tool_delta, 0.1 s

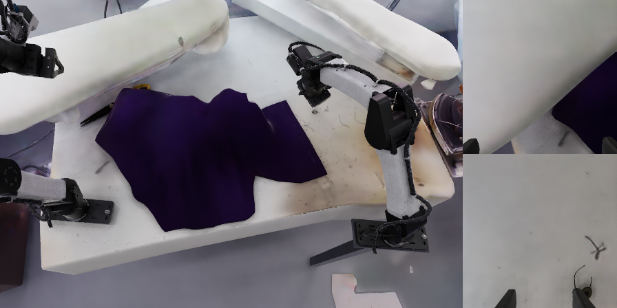R 295 851 619, 32 90 31, 50 12 -86, 43. L -465 579 506, 3 88 48, 99 2 -10, 94. Camera 899, 1 91 42, 100 -1 0

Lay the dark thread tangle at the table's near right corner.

R497533499485496494499 L500500500
